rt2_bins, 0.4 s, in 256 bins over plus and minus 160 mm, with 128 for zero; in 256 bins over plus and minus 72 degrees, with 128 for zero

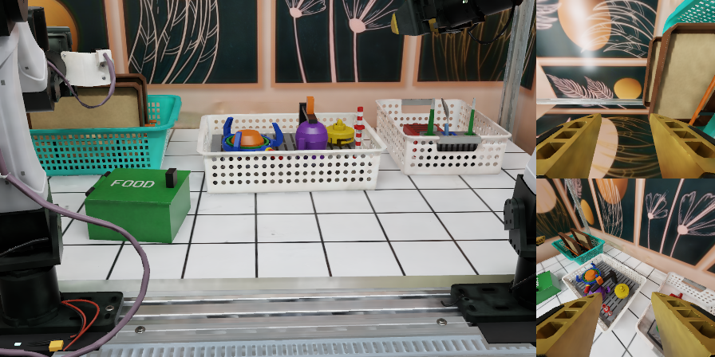R 427 -234 289, 70 61 -36, 65 -76 -3, 59. L 412 361 238, 100 3 1, 1 1 -100, 57. Camera -572 51 403, 93 -4 -37, -4 -100 0

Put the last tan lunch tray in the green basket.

0 128 128 128 128 128 128 90 124 128 129 128 127 128 97
